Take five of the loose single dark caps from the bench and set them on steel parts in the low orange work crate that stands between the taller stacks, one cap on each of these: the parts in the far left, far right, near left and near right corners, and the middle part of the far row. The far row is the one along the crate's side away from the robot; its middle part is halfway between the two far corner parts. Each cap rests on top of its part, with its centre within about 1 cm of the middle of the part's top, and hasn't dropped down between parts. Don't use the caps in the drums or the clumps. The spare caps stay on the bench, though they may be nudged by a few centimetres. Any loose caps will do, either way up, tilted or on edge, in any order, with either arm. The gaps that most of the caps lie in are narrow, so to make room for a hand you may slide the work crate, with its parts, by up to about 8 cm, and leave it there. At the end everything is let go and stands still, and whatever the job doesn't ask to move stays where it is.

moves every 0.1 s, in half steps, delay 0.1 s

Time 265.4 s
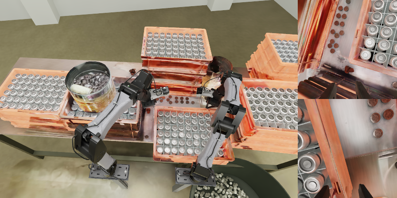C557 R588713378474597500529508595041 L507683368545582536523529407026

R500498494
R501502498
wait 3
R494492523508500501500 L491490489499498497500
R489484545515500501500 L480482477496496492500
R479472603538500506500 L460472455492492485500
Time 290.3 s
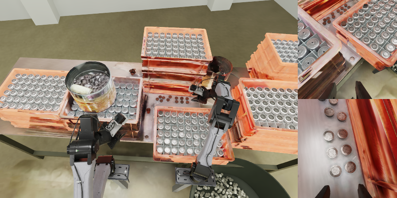C557 R572730403442576529527484595039 L471677322558564551566500425026

R472550497494496513500
R481540494494498513500
R485532493492500512500
R486530491492500512500
R487530489492500512500
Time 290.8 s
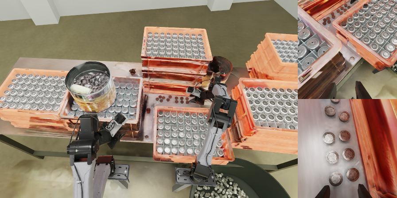C557 R570733404442576529525482595039 L471677322558564551566500425026

R487528489491500514500
R489526490490500511500
R492518491493500508500
R496504494
R499494497
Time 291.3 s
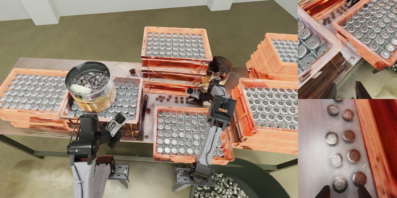C557 R568738403438574527526487596039 L471677322558564551566500425026

R499494497
R501496496
R501496496
R501496496
R501496498
hold
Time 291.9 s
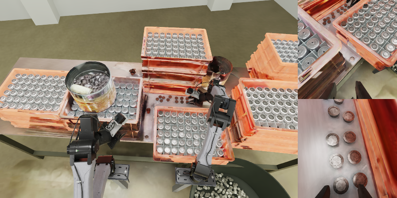C557 R568738402437573526526488596039 L471677322558564551566500425026

hold
R502496501
R501496503
R501496503
R499506502501500498492
R497512501498500499492
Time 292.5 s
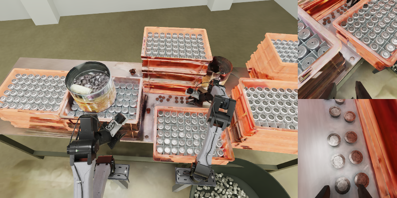C557 R568738402437573526526488596038 L471677322558564551566500425026

R496518501496500499495
R494524500
R492528499
R490534499494500498500
R490540499494498498500
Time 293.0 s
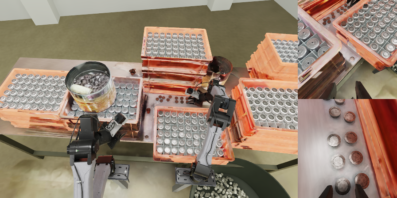C557 R567738402437573526526489596032 L471677322558564551566500425026

R492540499494498498500
R496534499
R499526502
R499520502
R499520502
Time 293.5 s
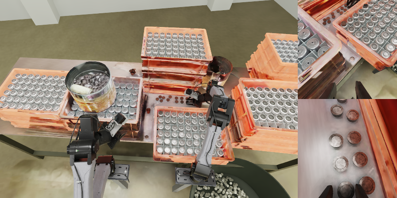C557 R566740401436573524526492596032 L471677322558564551566500425026

R499520502
R499520502
R501516503
R503510503
R504506501
hold
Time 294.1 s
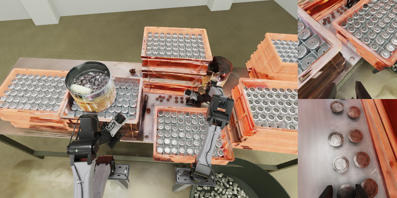C557 R566742401437574523525492596032 L471677322558564551566500425026

hold
hold
R502502501501500498482
R502502501501500498482
R501502498500500500490
R501502498498500499492
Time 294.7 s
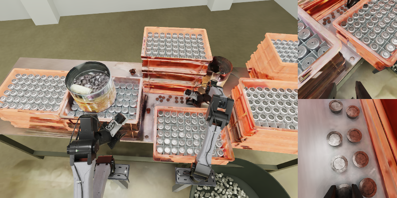C557 R566742402437574523525491596022 L471677322558564551566500425026

R501502498498500499492
R501502498498500499492
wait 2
R499482496
R499460491496500501490
R496424488
R494386485
R489338484499496502490
R481298481506494502490
